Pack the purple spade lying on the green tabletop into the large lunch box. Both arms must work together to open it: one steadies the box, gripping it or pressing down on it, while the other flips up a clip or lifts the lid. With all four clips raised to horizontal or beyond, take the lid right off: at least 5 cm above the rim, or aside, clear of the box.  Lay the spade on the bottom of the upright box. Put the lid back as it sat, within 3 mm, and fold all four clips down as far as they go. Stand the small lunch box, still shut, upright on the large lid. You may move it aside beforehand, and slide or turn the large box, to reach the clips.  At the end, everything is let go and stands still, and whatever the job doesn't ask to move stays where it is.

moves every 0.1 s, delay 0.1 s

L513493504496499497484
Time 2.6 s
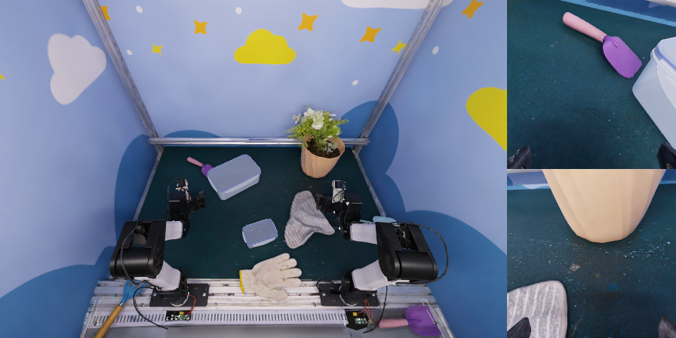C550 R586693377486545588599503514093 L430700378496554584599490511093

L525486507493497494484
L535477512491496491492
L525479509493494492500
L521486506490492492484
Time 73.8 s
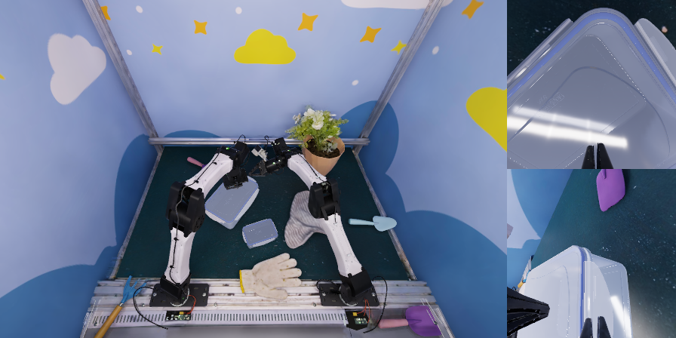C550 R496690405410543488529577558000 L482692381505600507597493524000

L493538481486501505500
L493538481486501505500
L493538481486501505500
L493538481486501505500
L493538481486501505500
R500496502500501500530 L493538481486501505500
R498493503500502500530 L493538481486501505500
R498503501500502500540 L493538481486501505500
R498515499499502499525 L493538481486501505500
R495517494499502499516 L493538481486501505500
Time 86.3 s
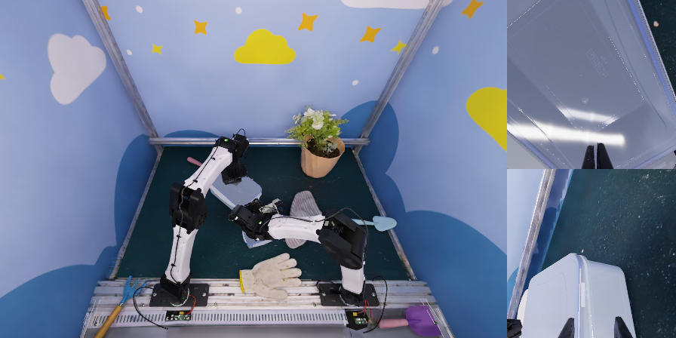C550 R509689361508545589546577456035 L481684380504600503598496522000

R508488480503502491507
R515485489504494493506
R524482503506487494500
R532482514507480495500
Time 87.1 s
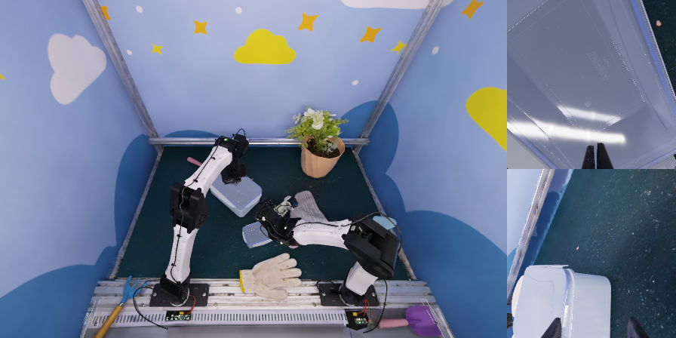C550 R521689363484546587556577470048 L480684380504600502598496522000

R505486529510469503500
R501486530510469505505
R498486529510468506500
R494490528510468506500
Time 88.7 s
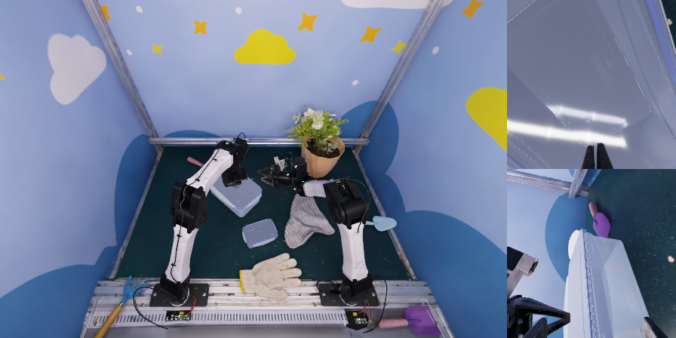C550 R508690403404515521519596518068 L481691380503600501598496522000

R491506500497484505500 L505487506509499496500
R492506500496486504500 L505487506509499496500
R490506504497486505500 L504489504508499497500
R494508502498491503500 L504489502507499497500
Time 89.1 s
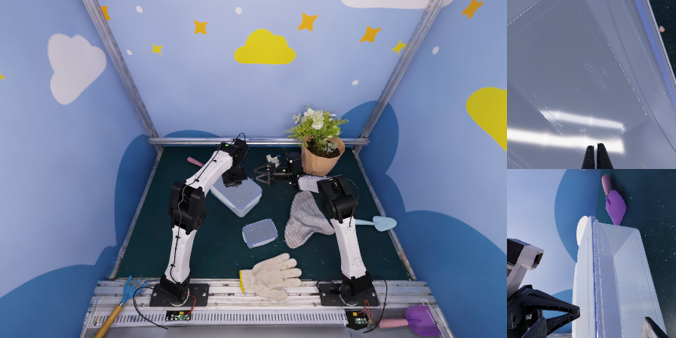C550 R503691405401509504510598516068 L481691382505600505597494521000

R495509499497493502500 L503487502506499497500
R495508500498493502500 L503487502506499498500
R493506503499493502500 L502487501505499498500
R493506504499494502500 L502487500505499498500
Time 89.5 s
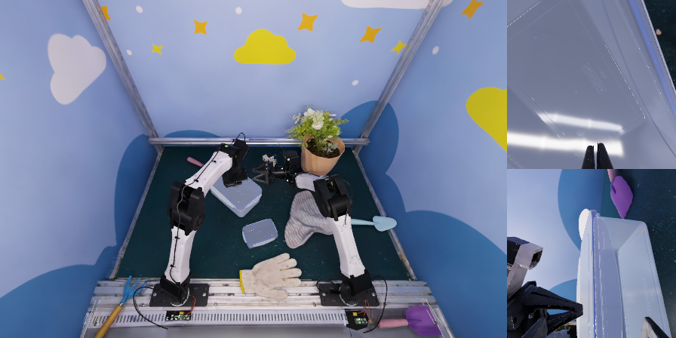C550 R501692405400506496505599513068 L481691382506600507597492521000

R493508502498494502500 L501488500504498498500
R492508501498494502500 L501492501503499499500
R494508500499496501500 L501498501
R496507499 L500502500
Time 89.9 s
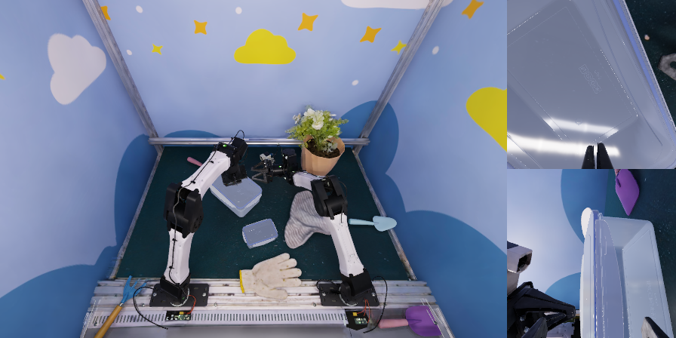C550 R499693406401503489502600510068 L482687383508599512597489522000

R498506499 L500503499
R498506501 L500503499
R498506502 L500503499
R498505502 L500502500
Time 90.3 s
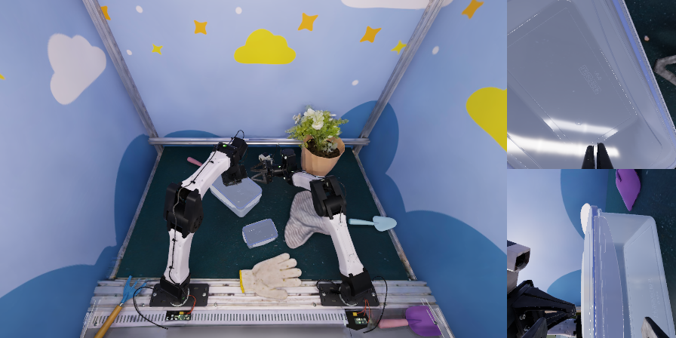C550 R499693406401503488502600508068 L482687383508599512597490522000

R499505502
R499503502
R500501502
R500501502
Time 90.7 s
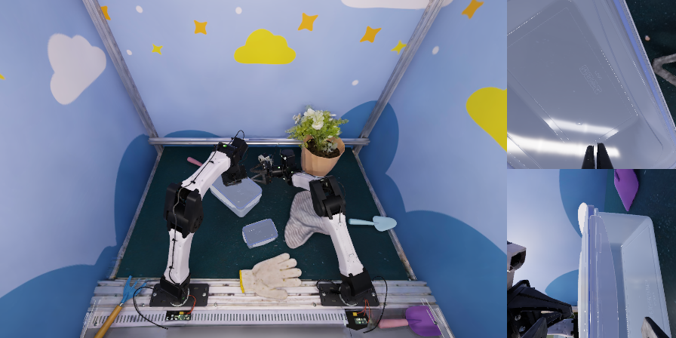C550 R499694406401503488502599510068 L482687382508599512597490522000

hold
hold
hold
hold
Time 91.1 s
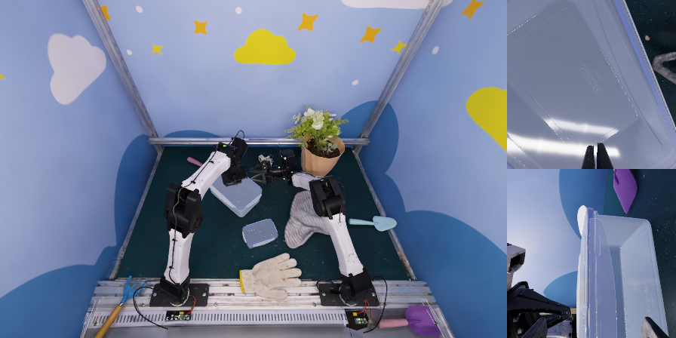C550 R499694406401503489502599511068 L482687382508599512597490522000

hold
R493502498499502501500 L495502507
R485504497497505502500 L489503514
R482506491497504502500 L489507513
R482506486497503501500 L490511507
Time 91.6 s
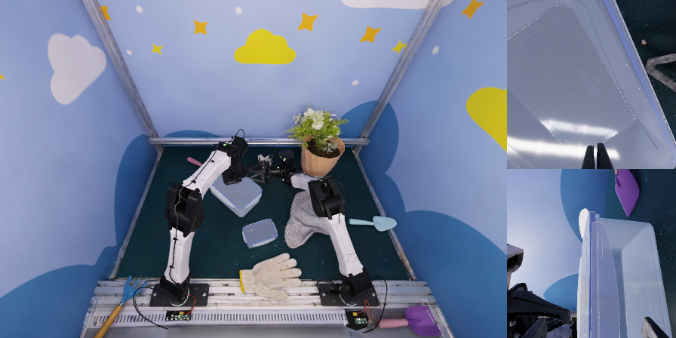C550 R495695405400502491501599510068 L481688385508599513597490522000

R487505488 L494512501
R492501491 L497513500
R497496497501502501495 L496521494495501502500
R499495498501502501495 L494527489492501504500
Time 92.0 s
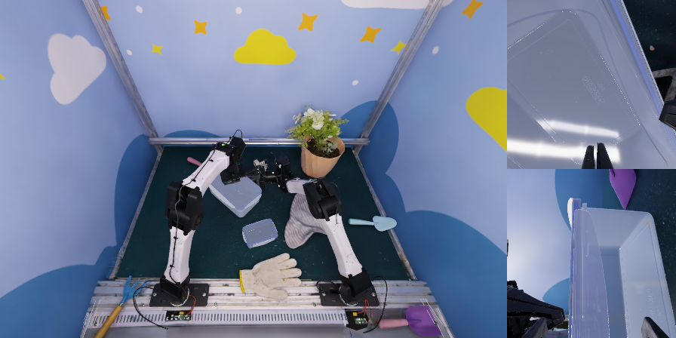C550 R492698401400503492502600508066 L480690385507599511597491523000

R499491499501501501495 L491536482487500505500
R500490498 L487544475483500507500
R500489498 L486544475483500507500
R500485498 L488543476483500507500
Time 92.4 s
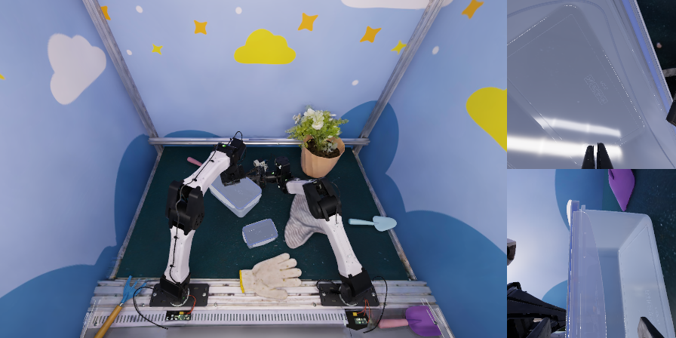C550 R492698402400502493502600508062 L479691385506599510597492523000

R500481498 L488543476483500507500
R499467499506499504492 L488542476484500507500
R499453499511498506492 L487542477484500507500
R499442499516498508492 L487542477483500507500
R499433499520497509495 L487542477484500507500
R502439501517498508500 L488542476484500507500
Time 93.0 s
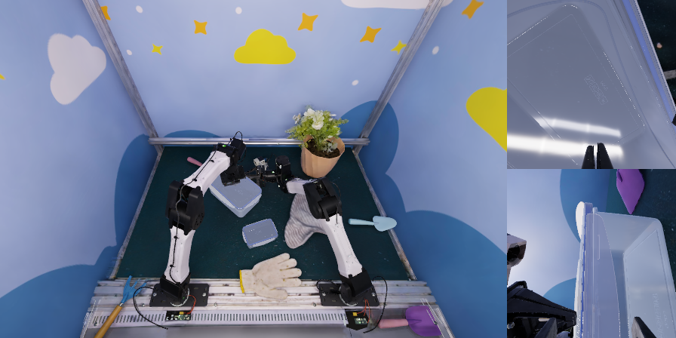C550 R491694402400500494499599514051 L479691385506599510597492523000

R504448503514499506500 L488543476484500507500
R505447504514499506500 L487543477483500507500
R505447505514498506500 L487542477483500507500
R504448503514497506500 L487542477484500507500
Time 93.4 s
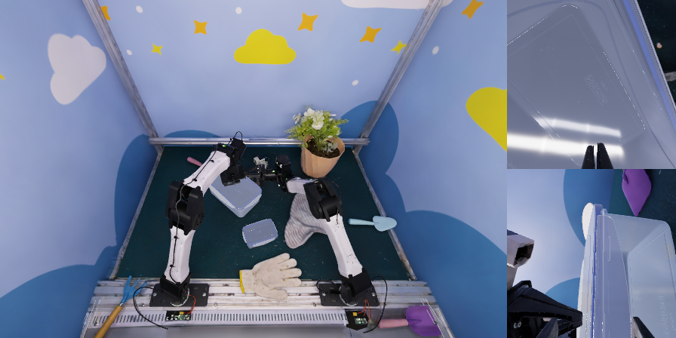C550 R491694402400501494500599513051 L479691385506599510597492523000

R503448502514496506500 L488542476484500507500
R504449503513497506500 L488542476484500507500
R506450504513497505500 L487542476484500507500
R507451505512497505500 L487542477484500507500
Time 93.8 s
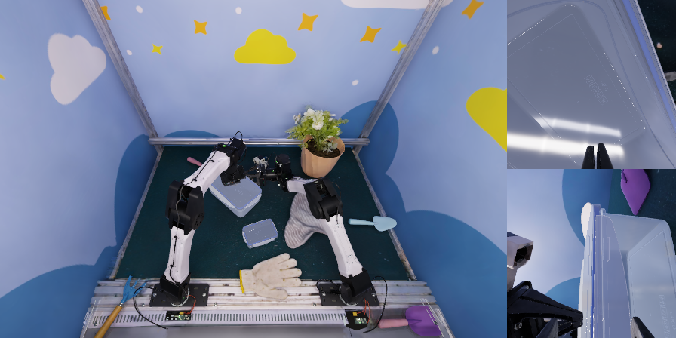C550 R491694402400501493500599512051 L479691385506599510597492523000

R508451506510498505500 L487542477484500507500
R509453506506499503500 L487542476484500507500
R510455506502499502500 L487542477484500507500
R514455511501500501500 L487542476484500507500
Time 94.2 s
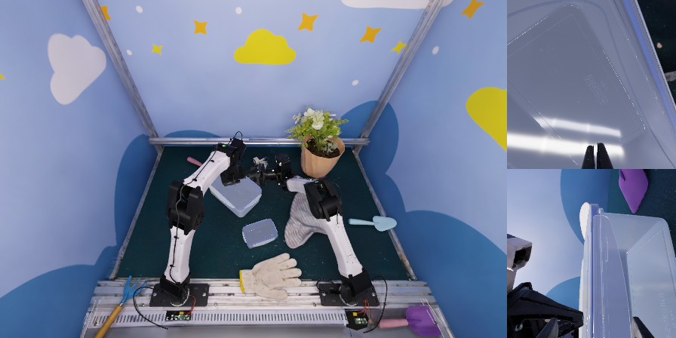C550 R491694403400502492502600508050 L479691385506599510597492523000

R518455515500500501500 L487542476484500507500
R521458517508502496500 L487542476484500507500
R522461518518503492500 L487542476484500507500
R518466513524504489500 L487542476484500507500
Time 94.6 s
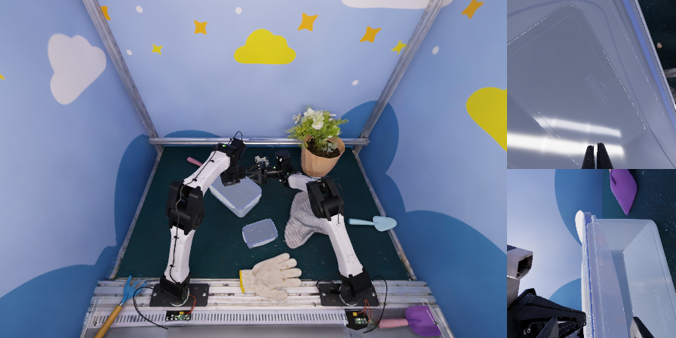C550 R495693406401508493508600506050 L479691385506599510597492523000

R512472507527504487500 L487542476483500507500
R507481502528505485500 L487542477484500507500
R504491498527505484500 L487542476484500507500
R502499496526505483500 L487542476484500507500
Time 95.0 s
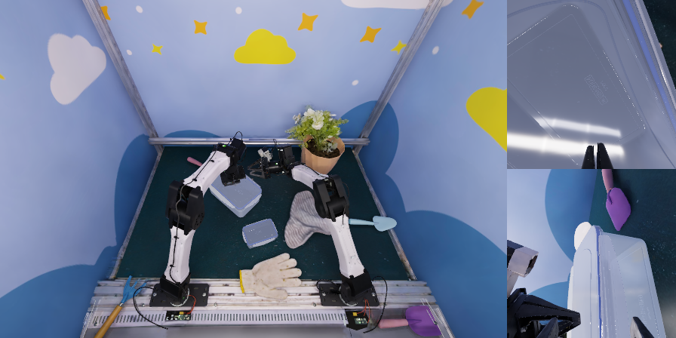C550 R498689409403522502522593529050 L479691385506599510597492523000

R499503493524505483500 L487542476484500507500
R499499494519503487500 L487542476484500507500
R499494495513502493500 L487542476484500507500
R500489497509502497500 L487542477484500507500
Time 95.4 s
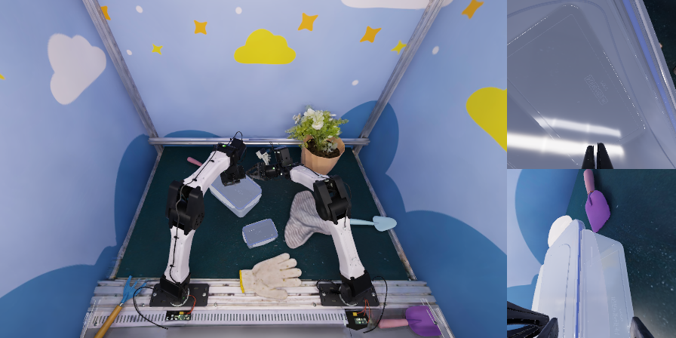C550 R496693406407536509536582544050 L479691385506599510597492523000

R500487496506501499500 L487542477484500507500
R498483496505501501500 L487542476484500507500
R496481496505500502500 L487542476484500507500
R497481496504500502488 L487542476484500507500
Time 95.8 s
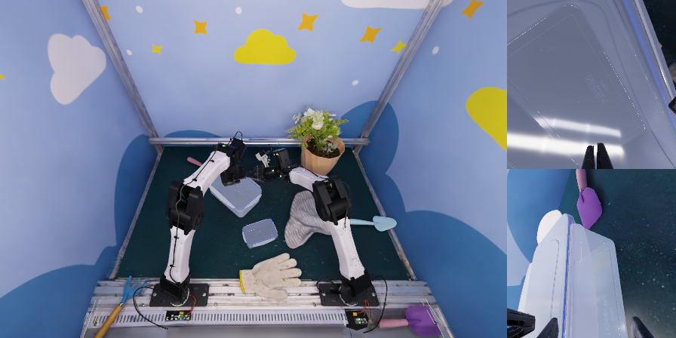C550 R496695405408538511538581545050 L479691385506599510597492523000

R497481496503500502488 L487542476484500507500
R499483497503501501493 L487542477484500507500
R501486497 L487542476484500507500
R501486497 L487542476484500507500
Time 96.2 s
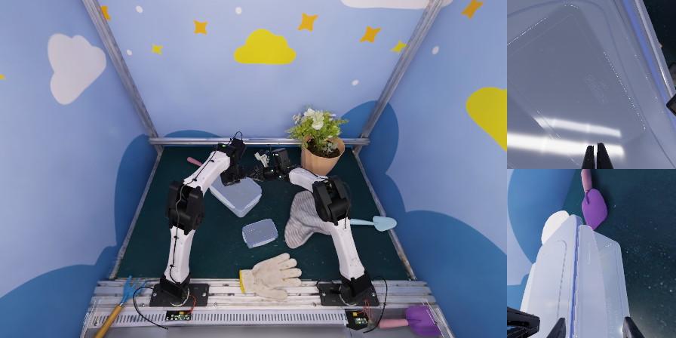C550 R495694405408537511537580547039 L479691385506599510597492523000

R501486497 L487542476484500507500
R502485499501500501493 L487542477484500507500
R502485502501500501493 L487542477484500507500
R502488502500500501464 L487542476484500507500
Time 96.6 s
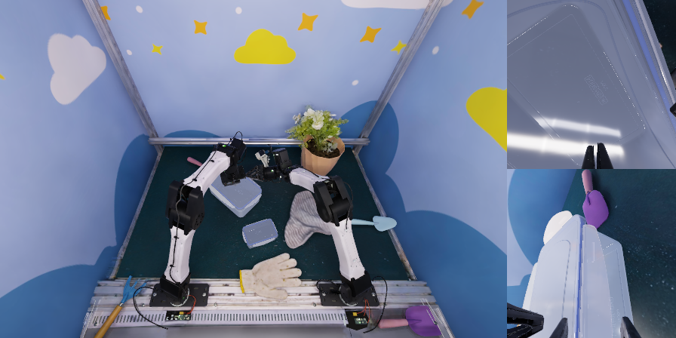C550 R495693404408537512538580547032 L479691385506599510597492523000

R502490502500500501467 L487542476484500507500
R501489501501499502474 L487542476484500507500
R494485496501495504500 L488542478484500506500
R494486496501496504500 L489541479485500506500
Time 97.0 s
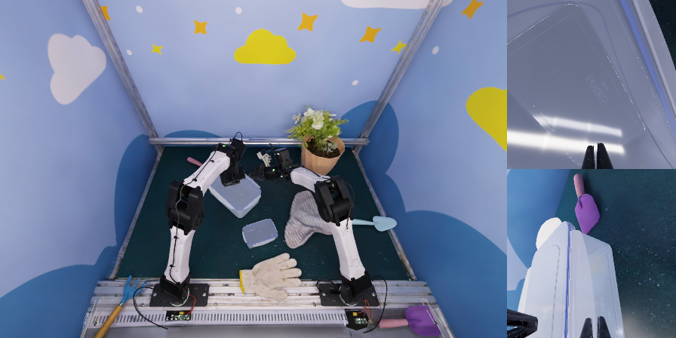C550 R497694406409539514541579545000 L479691384505599509597493523000

R495486498502496504500 L489541479485500506500
R496488499502497503500 L489541479484500506500
R498489501502498502500 L489541479484500506500
R499493501 L489541479485500506500
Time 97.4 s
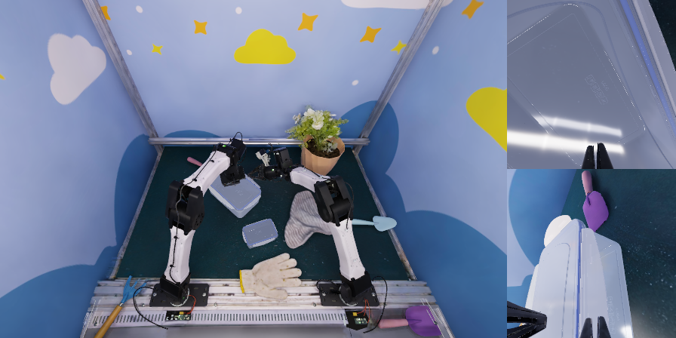C550 R496691405408536512537580547000 L479691384505599509597493523000

R500497501 L490541478485500506500
L490542479484500506500
R501502501 L489542479484500506500
R501502501 L489541479485500506500
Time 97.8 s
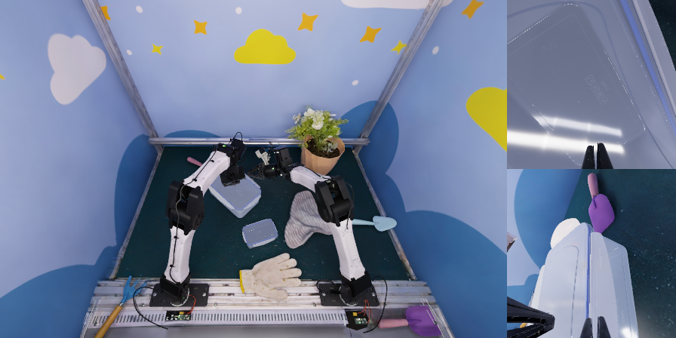C550 R496690405407536511537580547000 L479691384505599509597493523000

R501502501 L489541479485500506500
R501502501 L489541479485500506500
L489542479485500506500
L489541479485500506500
L489541479485500506500
L489541479485500506500
L489541479485500506500
L489541479485500506500
L489541479485500506500
L489541479485500506500
L489541479485500506500
R501498502500500500534 L489541479485500506500
R501495503500500500534 L489541479485500506500
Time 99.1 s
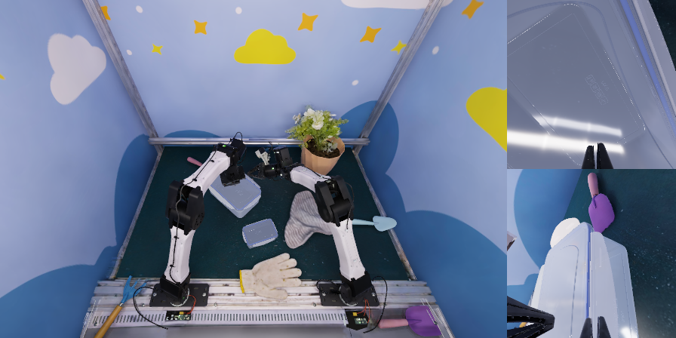C550 R496690405407536511537580548012 L479691384505599509597493523000

R499503501500500500540 L489541479485500506500
R497515497499500500523 L489541479485500506500
R494519492499500500513 L489541479485500506500
R493521489 L489541479485500506500
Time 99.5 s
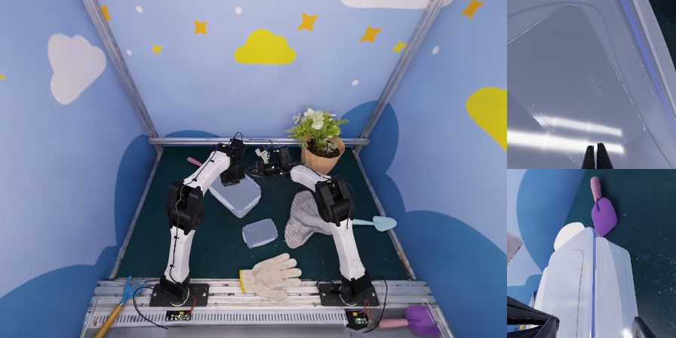C550 R495688406407535512536579549055 L479691384505599509597493523000

R490519486 L489541479485500506500
R488513486 L489541479485500506500
R492503491 L489541479485500506500
R497497496 L489541478485500506500
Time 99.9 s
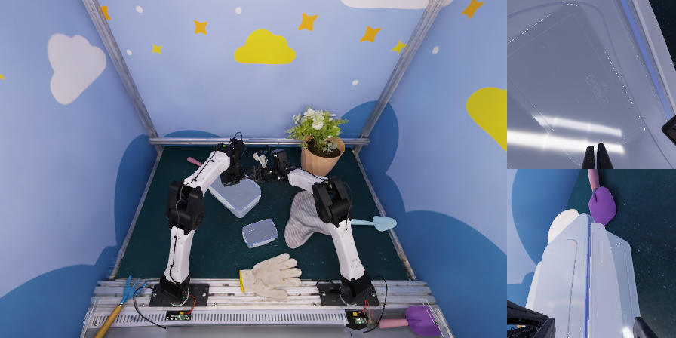C550 R492693402407536510536580548055 L479691384505599509597493523000

R501492500 L489541479485500506500
R503488501 L489542479485500506500
R503485502 L489541479485500506500
R503483502 L489542478485500506500
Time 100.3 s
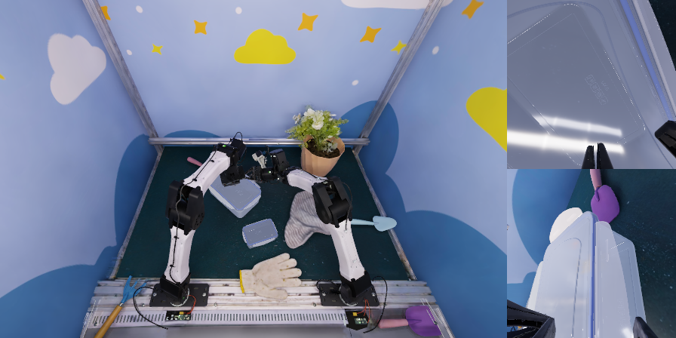C550 R492691402407536510536580548055 L479691384505599509597493523000

R501482501 L489541479485500506500
R501478501 L489542479485500506500
R502482503501500501495 L489541479485500506500
R503485504501500502495 L489541479485500506500
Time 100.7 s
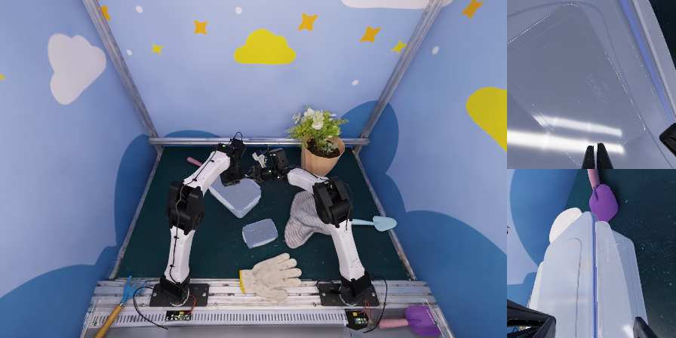C550 R492691402408538511539580546054 L479691384505599509597493523000

R504487505502499502500 L489541479485500506500
R503489504503499503493 L489541479485500506500
R504492505503499503493 L489541479485500506500
R504496505503498503500 L489541479485500506500
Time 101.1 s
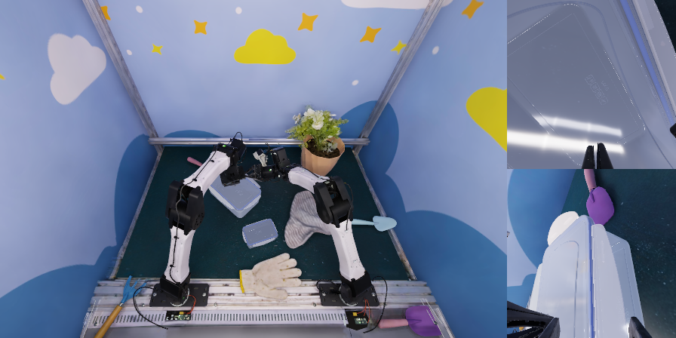C550 R494691403409539512540580545045 L479691384505599509597493523000

R502496504502498503500 L489541479485500506500
R501496504502498503491 L489541479485500506500
R501497503502498503491 L489541479485500506500
R499498501501498503495 L489541479485500506500
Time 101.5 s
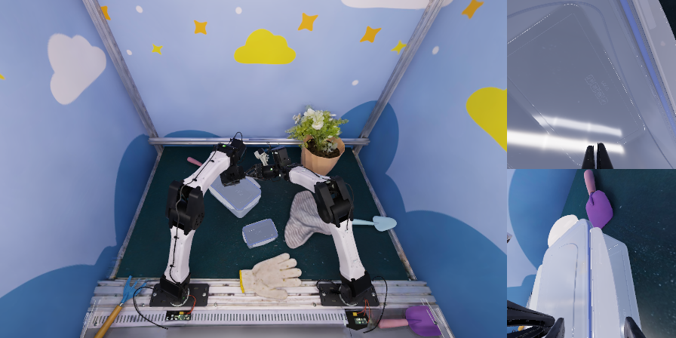C550 R495690404409539512540579546036 L479691384505599509597493523000

R497499499501498503500 L489541479485500506500
R497499499501498503500 L489541479485500506500
R497499499501498503500 L489541479485500506500
R497499499501498503500 L489541479485500506500
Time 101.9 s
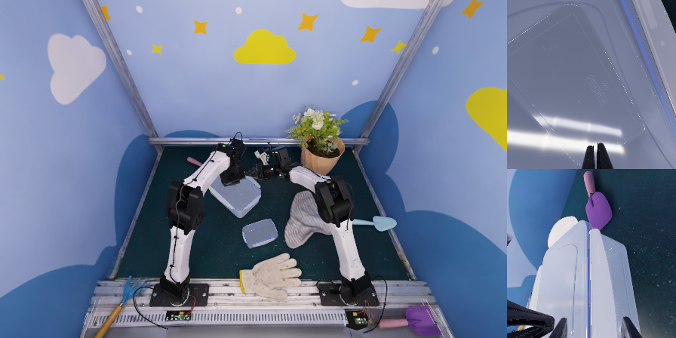C550 R495690404408538512539579547036 L479691384505599509597493523000

R498500499 L490541479485500506500
R499502499 L489541479485500506500
R499505499 L489541479485500506500
R500507499 L489542479485500506500
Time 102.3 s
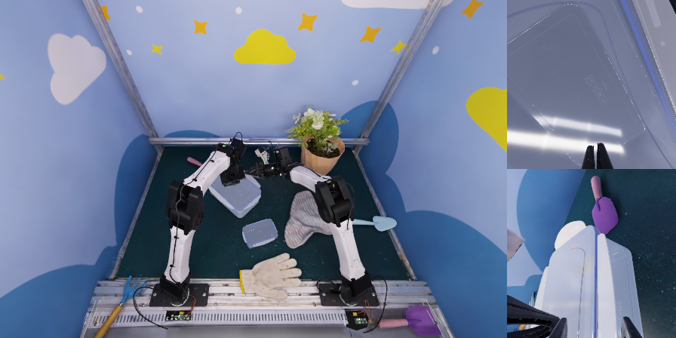C550 R495688405407535512536579549036 L479691384505599509597493523000

R501507499 L489541479485500506500
R501507498 L489541479485500506500
R501507498498500498500 L489541479485500506500
R501507498498500498500 L489541479485500506500
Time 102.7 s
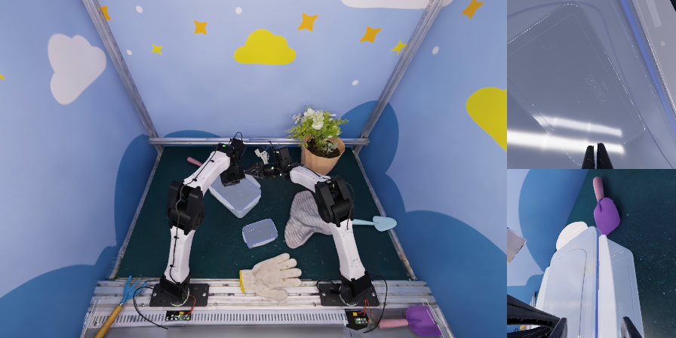C550 R494688405407534512535580549036 L479691384505599509597493523000

R501507499 L489541479485500506500
R501506499 L489541479485500506500
R501505499 L489541479485500506500
R501503500 L489541479485500506500
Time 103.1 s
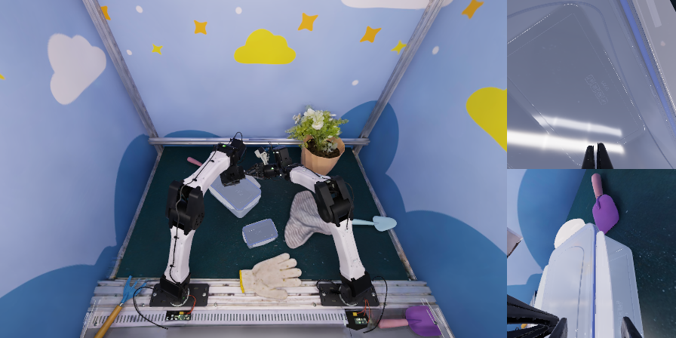C550 R495689404407535511536580548036 L479691384505599509597493523000

L489541479485500506500
L489541479485500506500
L489541479485500506500
R500499502 L489541479485500506500
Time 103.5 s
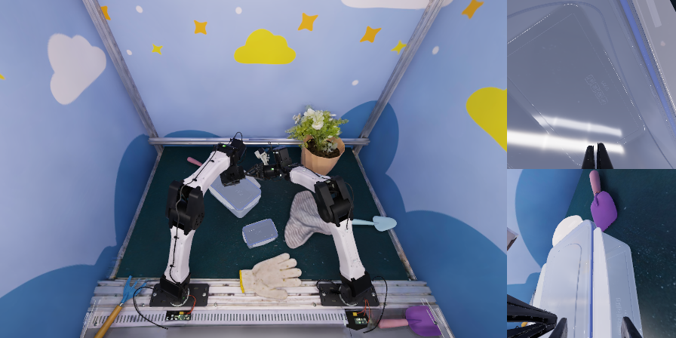C550 R495690404407536510536580547036 L479691384505599509597493523000

R500499502 L489541479485500506500
R500499502 L489542479485500506500
R500499502 L489541479485500506500
R500498501 L489541478485500506500
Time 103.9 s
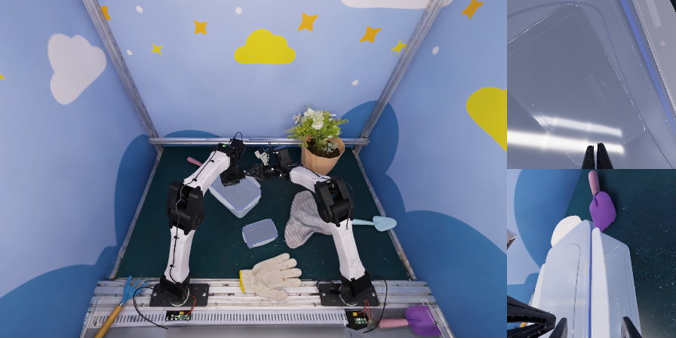C550 R495690404407536511537580548036 L479691384505599509597493523000

L489541479485500506500
L489541479485500506500
L489541479485500506500
R499499501500502500489 L489541479485500506500
R498499501500503500489 L489541479485500506500
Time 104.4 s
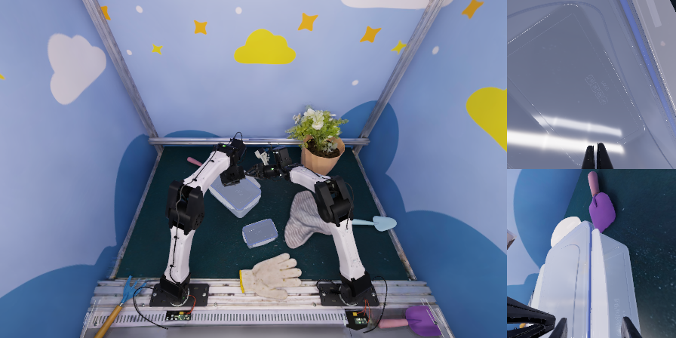C550 R495690404408536511537580548031 L479691384505599509597493523000

R498498501500503500469 L489541479485500506500
R499499500500502501474 L489541479485500506500
R499498498499501501491 L489541479485500506500
R500501498 L489542478484500506500
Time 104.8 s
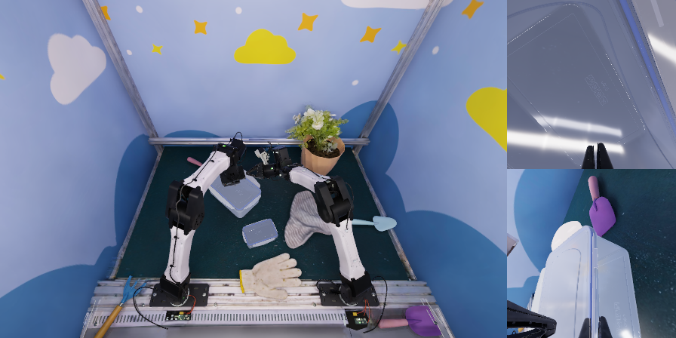C550 R494689405408536513537579548001 L479691384505599509597493523000

R500502498 L490541478484500506500
R500501498 L490541478485500506500
R500501498 L490541478484500506500
R501501498 L489542479484500506500
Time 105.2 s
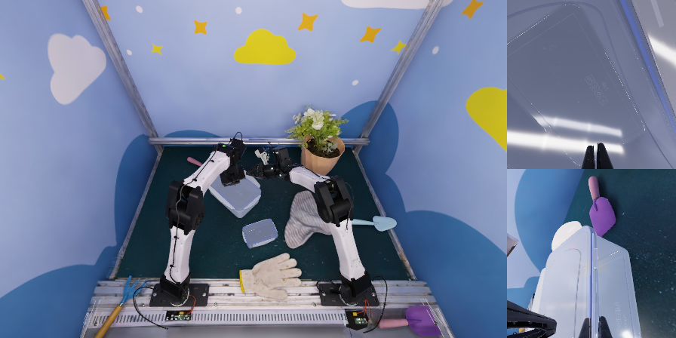C550 R494689405407535513537580548001 L479691384505599509597493523000

R500501497 L489541479484500506500
R500501498 L489541479484500506500
R500501498 L490541479484500506500
R500501498 L490541479485500506500
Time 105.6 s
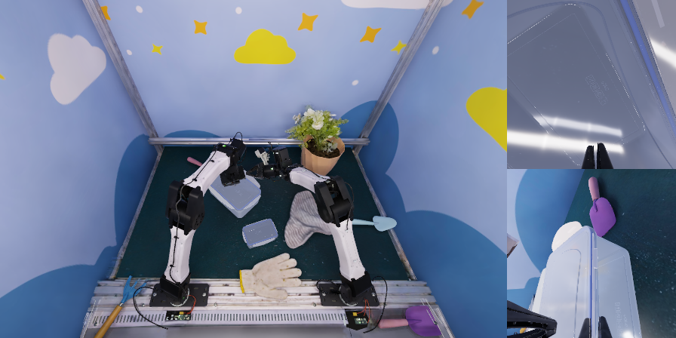C550 R495689405407535513537580547001 L479691384505599509597493523000

R500501498 L490541479485500506500
R500501498 L489541479485500506500
R500501498 L489541479485500506500
R500501498 L489541479485500506500
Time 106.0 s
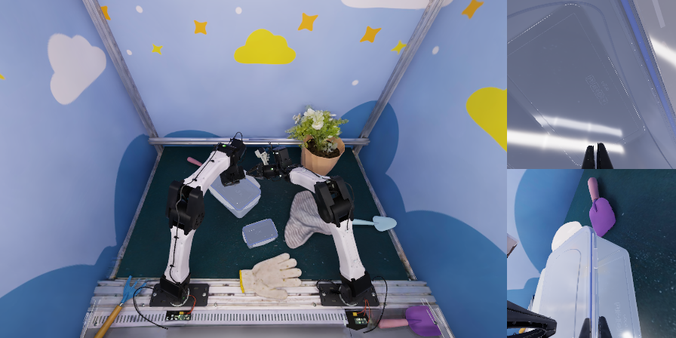C550 R495689405407535514538580547001 L479691384505599509597493523000

L489541479485500505500
L489541479485500505500
L490541479485500505500
L490541478485501505500
L490541478485501505500
L490541479485500505500
L490541478485500506500
L490541478485501506500
L490541479485500505500
L489541479485500506500
L493530486489500504500
L496518493494501501500
L499507501499500499500
L502496507504500498500
L502483506503501498500
L501471506503501498500
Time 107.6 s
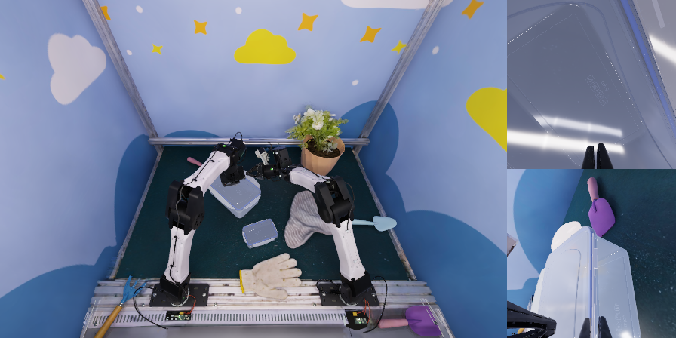C550 R494689405408536514538579547001 L479691385505599509597493523000

L494462498
R501502501 L486463486
R501502501 L482473478496500501500
R501502501 L479463476
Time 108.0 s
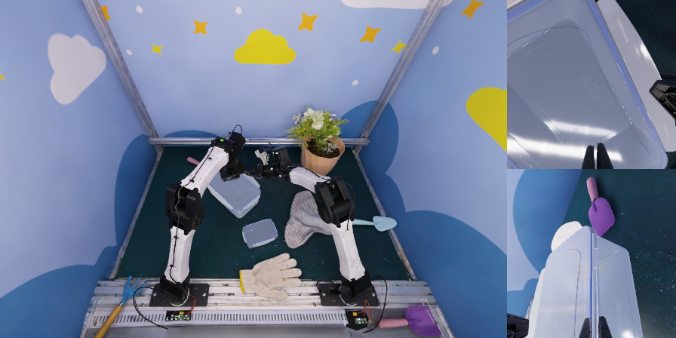C550 R494689405408536514539580546001 L478683384506599510597492523000

R501502501 L478453476
R501502501 L481454478502501498500
R500491499503498498499 L473467491504497497514
R498480498506497495499 L465482504504492497508
